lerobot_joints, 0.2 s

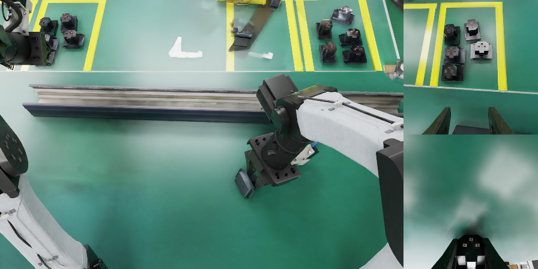R joints 23 100 57 -49 -22 86, 229 -61 20, -18 33 -93, -89 -46 1, 31. L joints 26 118 95 -30 12 21, 495 435 116, 62 8 -78, 4 -100 -6, 45. Camera -5 1 699, 44 7 -89, 4 -100 -6
{"right_j1.pos": 23.4, "right_j2.pos": 99.7, "right_j3.pos": 56.8, "right_j4.pos": -48.9, "right_j5.pos": -22.0, "right_j6.pos": 86.0, "right_grip.pos": 34, "left_j1.pos": 25.9, "left_j2.pos": 117.7, "left_j3.pos": 94.8, "left_j4.pos": -30.1, "left_j5.pos": 11.5, "left_j6.pos": 21.0, "left_grip.pos": 49}

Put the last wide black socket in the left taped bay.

{"right_j1.pos": 23.4, "right_j2.pos": 99.7, "right_j3.pos": 56.8, "right_j4.pos": -48.9, "right_j5.pos": -22.0, "right_j6.pos": 86.0, "right_grip.pos": 0, "left_j1.pos": 25.9, "left_j2.pos": 117.7, "left_j3.pos": 94.8, "left_j4.pos": -30.1, "left_j5.pos": 11.5, "left_j6.pos": 21.0, "left_grip.pos": 50}
